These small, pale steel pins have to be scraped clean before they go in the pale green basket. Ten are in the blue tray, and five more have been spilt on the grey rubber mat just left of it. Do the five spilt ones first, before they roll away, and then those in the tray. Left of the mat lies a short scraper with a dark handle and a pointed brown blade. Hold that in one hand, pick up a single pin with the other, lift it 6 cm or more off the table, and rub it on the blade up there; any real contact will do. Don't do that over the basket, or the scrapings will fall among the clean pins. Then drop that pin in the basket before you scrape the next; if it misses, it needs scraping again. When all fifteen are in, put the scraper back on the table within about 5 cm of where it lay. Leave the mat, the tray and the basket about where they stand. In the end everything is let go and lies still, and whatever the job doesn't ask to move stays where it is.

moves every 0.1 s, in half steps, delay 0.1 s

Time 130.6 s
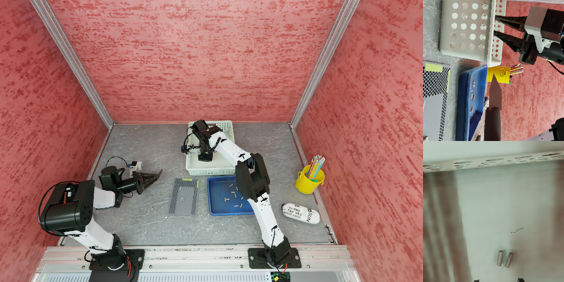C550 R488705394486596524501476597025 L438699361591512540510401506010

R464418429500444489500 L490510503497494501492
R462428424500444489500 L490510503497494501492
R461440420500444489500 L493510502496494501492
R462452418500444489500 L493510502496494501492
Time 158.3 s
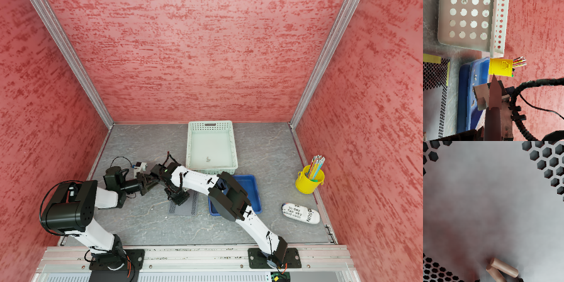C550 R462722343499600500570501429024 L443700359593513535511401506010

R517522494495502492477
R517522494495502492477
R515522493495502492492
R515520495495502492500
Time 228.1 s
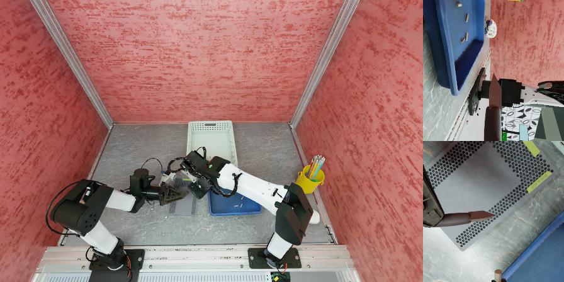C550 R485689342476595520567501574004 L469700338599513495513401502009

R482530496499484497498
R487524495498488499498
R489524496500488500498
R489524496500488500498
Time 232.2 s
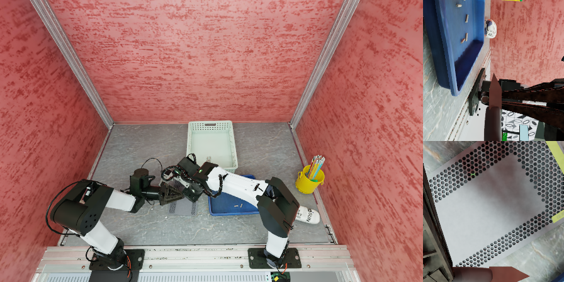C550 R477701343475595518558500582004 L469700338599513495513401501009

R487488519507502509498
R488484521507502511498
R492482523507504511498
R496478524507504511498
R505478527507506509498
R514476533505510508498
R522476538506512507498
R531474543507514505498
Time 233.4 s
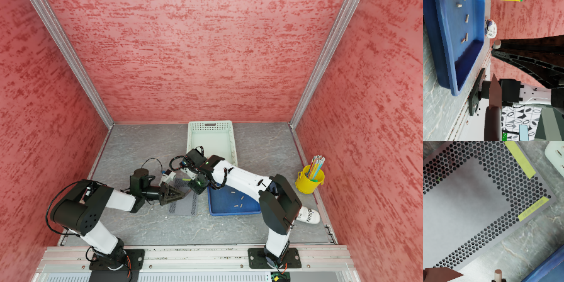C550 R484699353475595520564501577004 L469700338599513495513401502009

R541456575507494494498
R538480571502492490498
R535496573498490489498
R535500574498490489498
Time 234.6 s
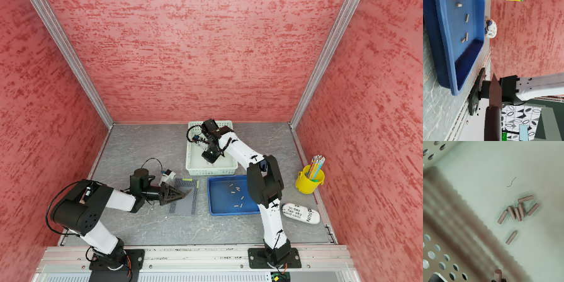C550 R498702390483596523558491581004 L469700338599513495513401502009

R522546561509494493498
R520540561510496495498
R519534560510496495498
R514518548510498497522
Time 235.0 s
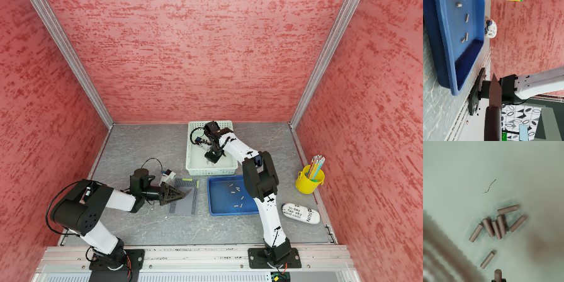C550 R501712396486596523555489583004 L469700338599513495513401502009

R511504534508500496522
R507492522507500498515
R506488517506500500500
R505490515
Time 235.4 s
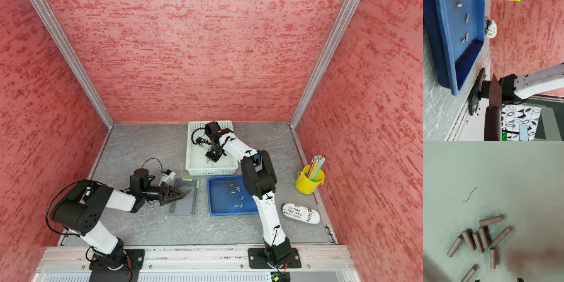C550 R502714400486596524554487583024 L469700338599513495513401502009

R506492513
R515472499
R522454487
R535422462498496495500
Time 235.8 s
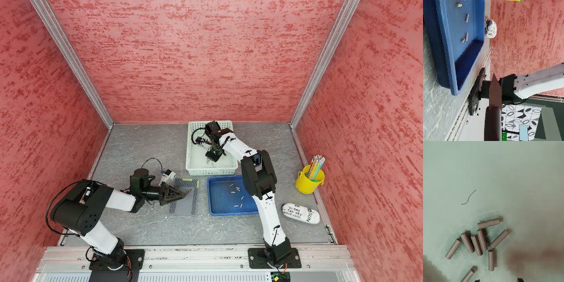C550 R502714400486596525554486583024 L469700338599513495513401502009

R545386442495490492500
R557366421493484489500
R565364404491480488500
R567398399490482488500
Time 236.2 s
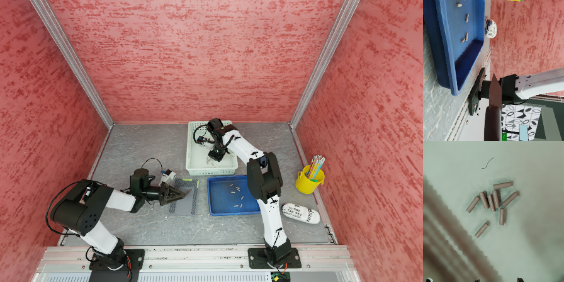C550 R506702392488597521548487587024 L469700338599513495513401502009

R569438393488482487500
R567474392483484487500
R552488423487488489500
R546496432490490492500
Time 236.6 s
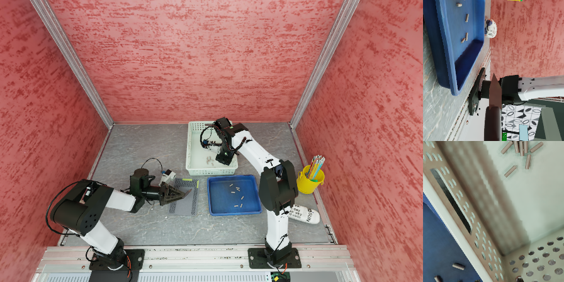C550 R514693378491598516540489591024 L469700338599513495513401502009

R544504431492490493500
R552514417492488493500
R540500444498490495500
R535510457499490496500
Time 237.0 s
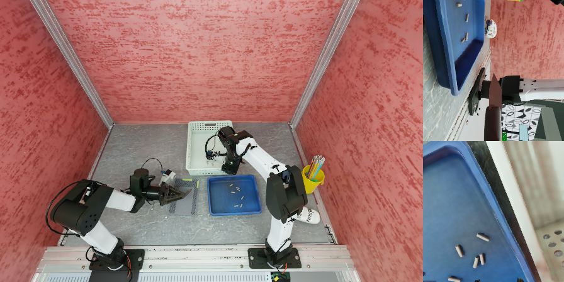C550 R520697366495600508533494594024 L469700338599513495513401502009

R532526460499490496500
R539546446496488494500
R532530460498490495500
R527524472501490496500
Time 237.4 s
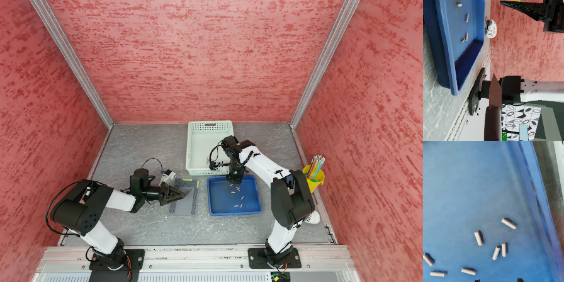C550 R524704357497600503528498596024 L469700338599513495513401502009

R524520481505492498500
R527526474501492496500
R523518479501494496500
R512512496505488498500
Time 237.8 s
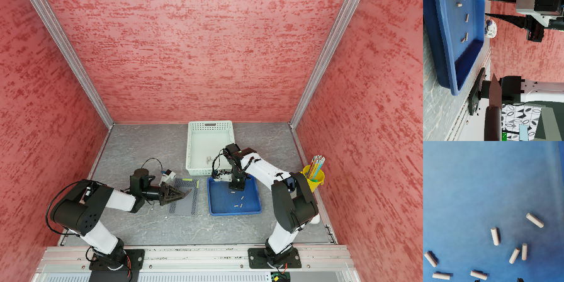C550 R527710353499600501523499597024 L469700338599513495513401502009

R504510506506484500500
R502508507506482500500
R501508504504484499500
R502512501503484499500
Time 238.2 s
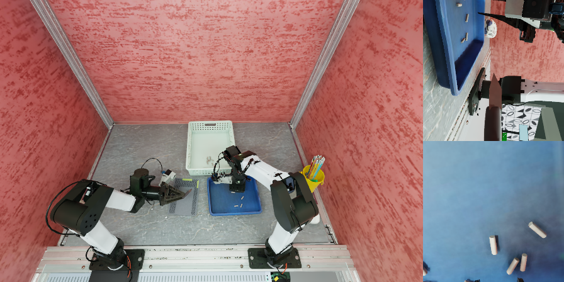C550 R526713354498600504516496599024 L469700338599513495513401502009

R503514499501486498500
R503516497499486497500
R504518495499486497500
R505516493497490497500
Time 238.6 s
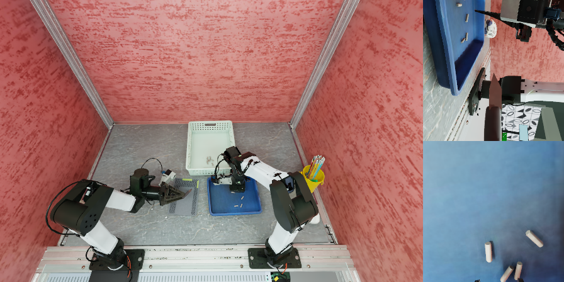C550 R526715355497600506509494599024 L469700338599513495513401502009

R503514491497492497500
R503510492497494497500
R505508491495496496500
R506506489495498496500
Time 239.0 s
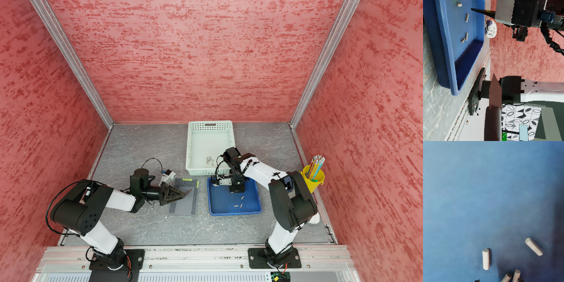C550 R525716355497600507505493600024 L469700338599513495513401502009

R509506488495498496500
R509502488
R509502488
R509504488495500496500
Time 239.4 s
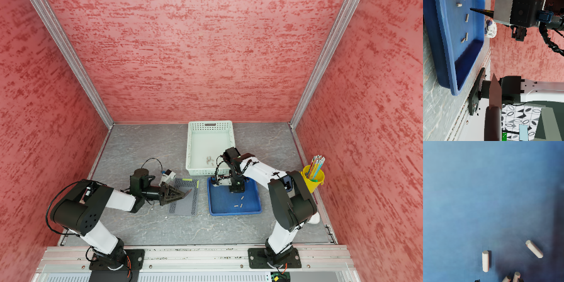C550 R525716355497600507505493600024 L469700338599513495513401502009

R509504488495500496500
R509502488495500496500
R509504488495500496500
R509504488495500496500
R509504488495500496500
R509504488495500496500
R513512483491504495500
R515520478486506493500
R515526478484508492500
R516526478484508492500
R516520480486508493500
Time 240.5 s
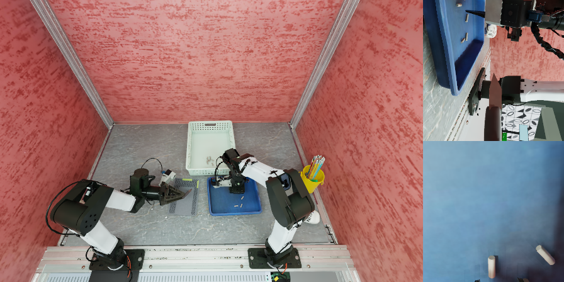C550 R526719354499600503505497600024 L469700338599513495513401502009

R513516481488506493500
R511514483489506494500
R511514483489504494500
R513514483489504494500
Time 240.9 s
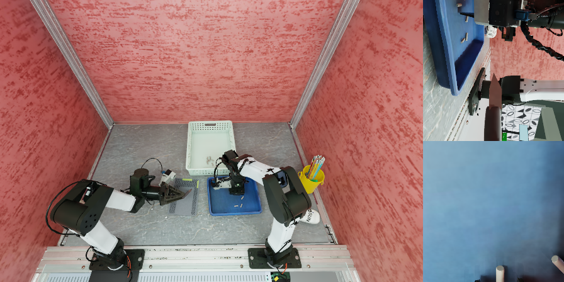C550 R526722353501600499506501600024 L469700338599513495513401502009

R513516483489504494500
R510514484489504494500
R509514486491504495500
R509514486491504495477
R509514486491504495477
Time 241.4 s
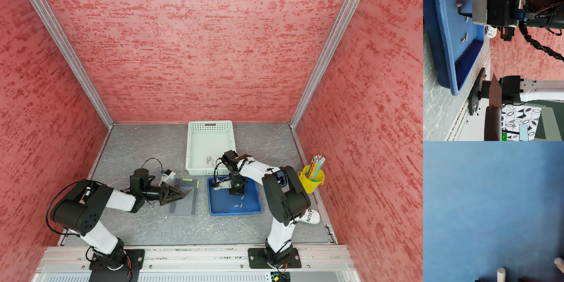C550 R526722353501600499506501600016 L469700338599513495513401502009

R510514484489504494492
R510514484489504494500
R510514484491504495500
R510514484491504495500
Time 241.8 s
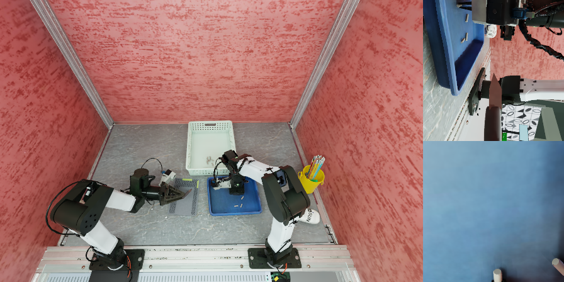C550 R526722353501600499506501600003 L469700338599513495513401502009

R510492484492506497498
R508472484492508497498
R487440478496514505498
R464406476502518511498
R423386476511522521498
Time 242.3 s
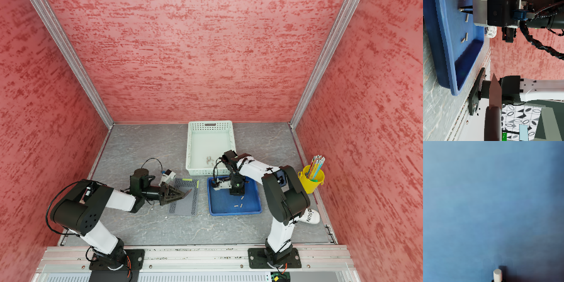C550 R527720351503600495509504600003 L469700338599513495513401502009

R395378472518526528498
R394398470513528528498
R407420470508528524498
R417432476507530522498
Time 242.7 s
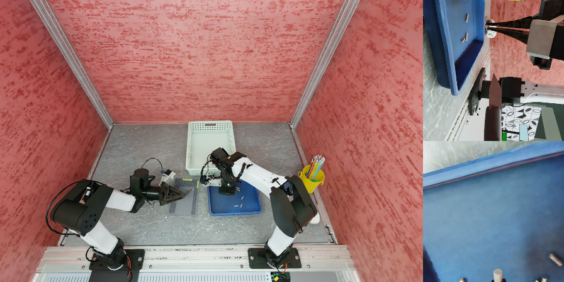C550 R512706347493600504515497599003 L469700338599513495513401502009

R442444485506524517498
R438440488510524521498
R432434488511524521498
R419424488514524524498
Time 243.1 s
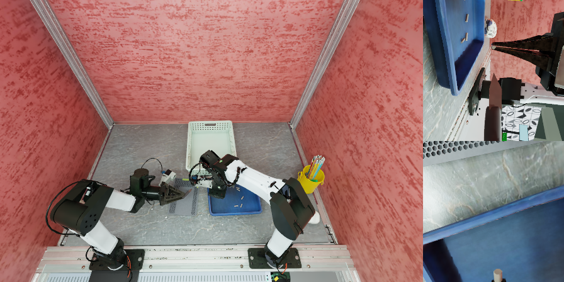C550 R502703343489599506524497597003 L469700338599513495513401502009

R434430493513518522498
R441432498513520522498
R445436499514520520498
R442434502516520521498
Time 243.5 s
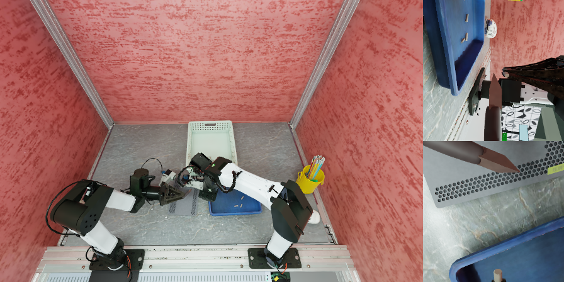C550 R492698340484598509531496595003 L469700338599513495513401502009

R451442501515514518498
R462464512508524518498
R470480519505530517498
R471486521505530517498
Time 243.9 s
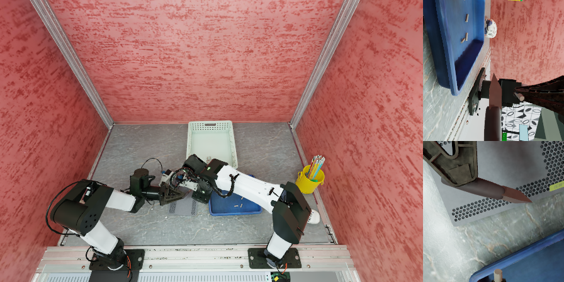C550 R487694338480597513537495593003 L469700338599513495513401502009

R472492519503526516498
R472496518503524514498
R474498514503522514498
R479496511502518511498
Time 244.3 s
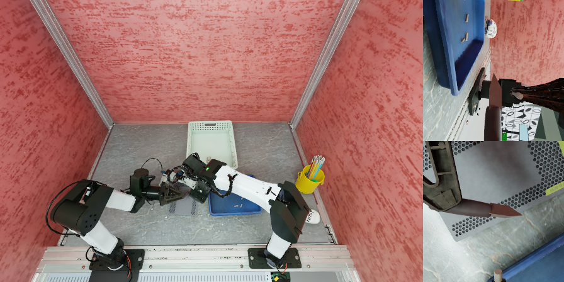C550 R484695340478597514548498588003 L469700338599513495513401502009

R481498510502516511498
R483500513502516511498
R483500511503516510498
R483498511503514510498
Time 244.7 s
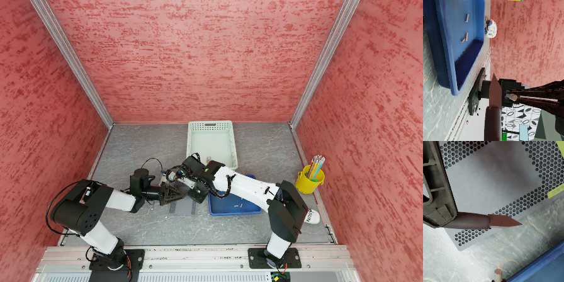C550 R483697340477596515554500584003 L469700338599513495513401502009

R484494509504510508498
R486492508504506508498
R488490509504504506498
R490490509504504506498
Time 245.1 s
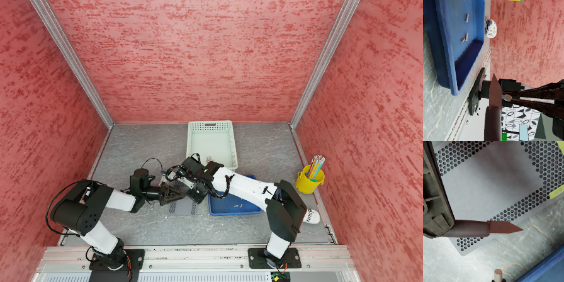C550 R482698340477596515557501582003 L469700338599513495513401502009

R490490509504504506498
R490488509504502506498
R490488509506502507498
R490488509506502507498
R490488509506502507498
R491488507504502506498
R491488507504502506498
R491488507504502506498
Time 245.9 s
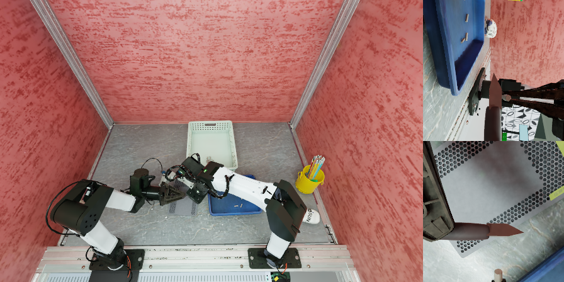C550 R482698340476596515558501582003 L469700338599513495513401502009

R492488505504502506498
R493490506504502506498
R493490506504502506498
R493490506505502504498
R493488506505502504498
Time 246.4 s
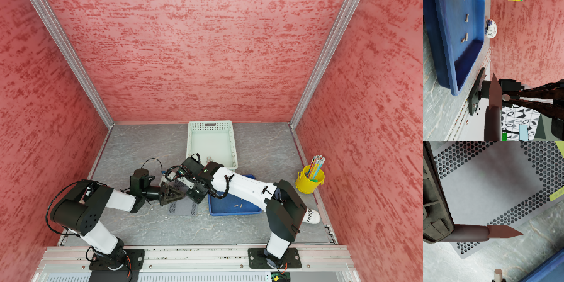C550 R482698340476596516558501582003 L469700338599513495513401502009

R493488506505502504498
R493488506502502505498
R493488506502502505498
R492498510
R490506516501504503498
R489514517
R491518518
R478502524505504508498
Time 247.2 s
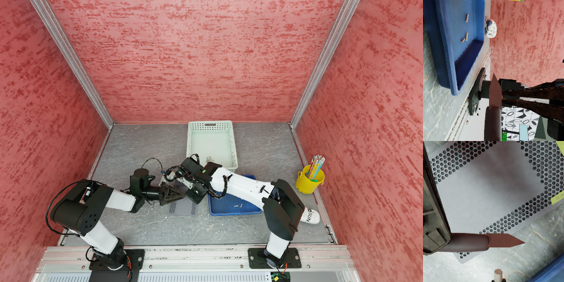C550 R481700341477596516558501582003 L469700338599513495513401502009

R469488531512504515498
R467482533513502517498
R467480533513502517498
R472482530512502515498
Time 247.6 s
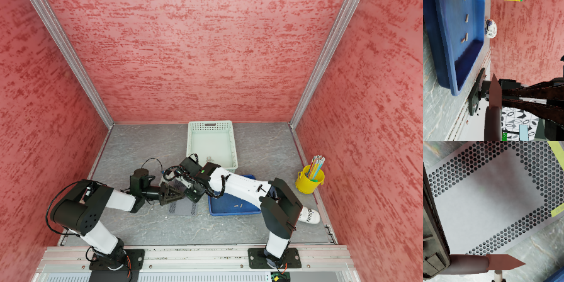C550 R479700343474595518558501581003 L469700338599513495513401501009

R472482530512502515498
R472482530512502515498
R473482533512504515498
R475478533511504517498
R476474536511504517498
R482472538511506517498
R486468539513508517498
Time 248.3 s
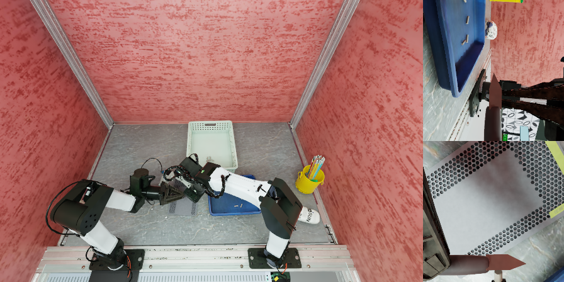C550 R479700343474595518558501581003 L469700339599513496513401501009

R494468545512510515498
R504468546510512512498 L499498496
R515468552510514512498 L499498496
R522466555511516510498 L499498496
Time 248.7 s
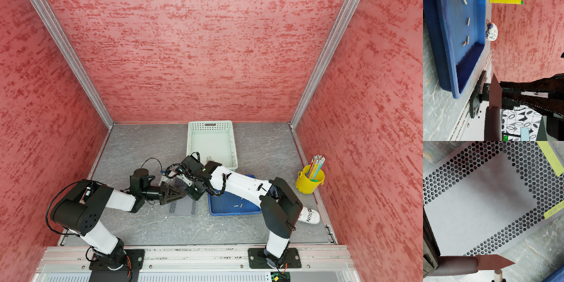C550 R480700346473595518561502580003 L469700339599513496513401501009

R529458562510512508498
R535450566510506508498
R535446579509500503498 L501502504
R535446585509492499498 L501502504
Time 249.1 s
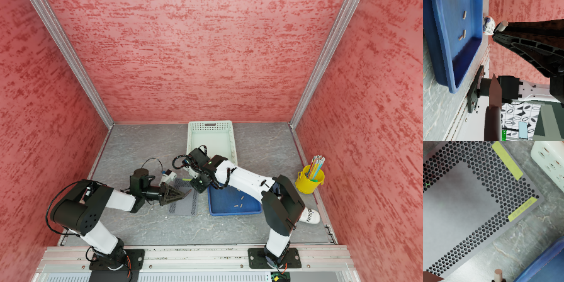C550 R486698355474594523567500574003 L469699338599512493512401501009

R528456581508488496498 L501502504
R528480576503486492498 L501502504
R529494572500484489498 L500502506
R525494577500484489498 L500502506
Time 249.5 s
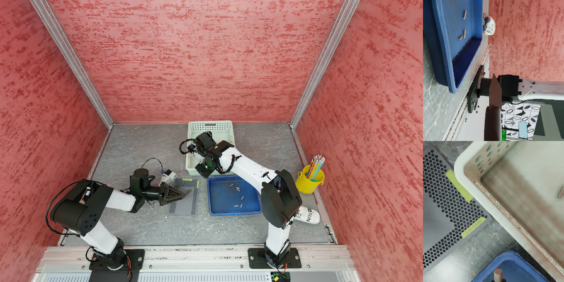C550 R491693369476593527566495575003 L469699338599512493512401501009

R526500580501484492498 L500502506
R527504578501484492498 L500502506
R526512574501486492498 L500502506
R525524571501486492498 L500502506
